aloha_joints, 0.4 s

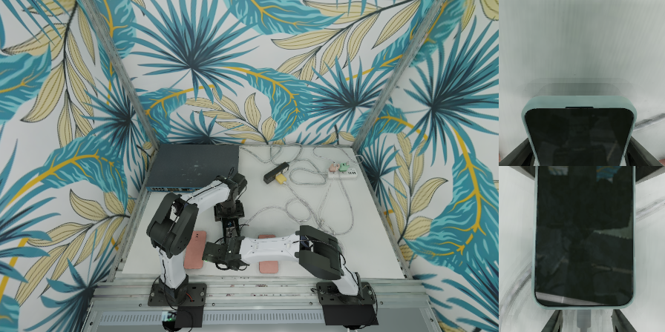R joints 79 124 88 -45 30 66, 163 107 32, 49 5 -87, 18 -98 4, 42. L joints -32 107 73 -56 0 -41, 281 130 44, -2 1 -100, 17 -99 -1, 74. Camera -106 59 897, 62 -2 -78, -1 -100 1
[-0.553, 1.860, 1.268, -0.981, -0.001, -0.719, 0.80, 1.382, 2.156, 1.529, -0.782, 0.517, 1.147, 0.45]

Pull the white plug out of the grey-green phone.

[-0.555, 1.860, 1.272, -0.978, -0.007, -0.720, 0.64, 1.370, 2.160, 1.555, -0.778, 0.505, 1.153, 0.44]
